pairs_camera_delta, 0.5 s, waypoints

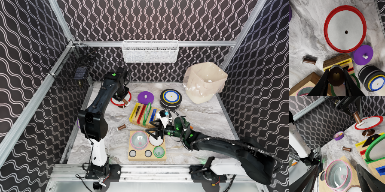R 33 177 737, -94 -9 34, 35 -33 88, 78. L -148 14 856, -3 42 91, 55 -75 36, 29. Camera 870, -1 -63 -77

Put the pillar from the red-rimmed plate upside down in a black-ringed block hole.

R: position x=-3 y=-5 z=-6 rotation rx=+0.8 ry=-1.6 rz=+0.1 grip=+1 | L: position x=+35 y=+47 z=-44 rotation rx=-4.9 ry=+19.7 rz=-18.6 grip=-29
